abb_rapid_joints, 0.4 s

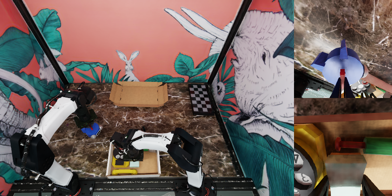R joints 67 108 74 -56 1 66, 139 3 32, 0 -2 -100, 0 -100 2, 49. L joints -13 92 83 -81 0 -48, 272 240 153, 0 1 -100, 56 -83 -1, 7. Camera -126 -58 870, 64 -1 -77, -1 -100 0
T_ROB_R: MoveAbsJ [66.5,108.0,74.0,-56.1,1.3,66.5], vmax, fine, tool0;
T_ROB_R: g_MoveTo 49.4;
T_ROB_L: MoveAbsJ [-13.2,91.7,83.0,-81.1,-0.4,-47.9], vmax, fine, tool0;
T_ROB_L: g_MoveTo 6.8;

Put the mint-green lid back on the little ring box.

T_ROB_R: MoveAbsJ [66.6,108.1,73.6,-55.2,1.1,66.6], vmax, fine, tool0;
T_ROB_R: g_MoveTo 64.4;
T_ROB_L: g_MoveTo 0.0;
